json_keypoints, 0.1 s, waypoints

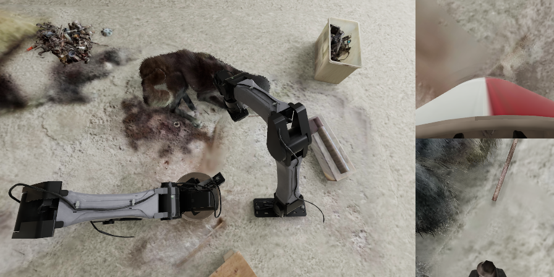R 382 -171 45, 9 -31 -95, -92 -39 4, 14. L 56 -13 86, 23 -36 -90, -85 -53 0, 40. Camera -8 1 818, 34 -4 -94, -2 -100 4
{"right": {"points": [371.2, -134.8, 159.2, 397.7, -164.8, 44.8, 366.5, -177.9, 46.1]}, "left": {"points": [28.3, 30.8, 194.8, 30.7, -28.7, 86.5, 81.2, 3.2, 86.5]}}

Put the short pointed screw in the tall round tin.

{"right": {"points": [370.1, -136.4, 178.4, 399.0, -163.1, 64.1, 371.4, -174.5, 63.7]}, "left": {"points": [28.0, 29.9, 194.6, 30.7, -29.9, 86.2, 81.9, 2.6, 86.6]}}
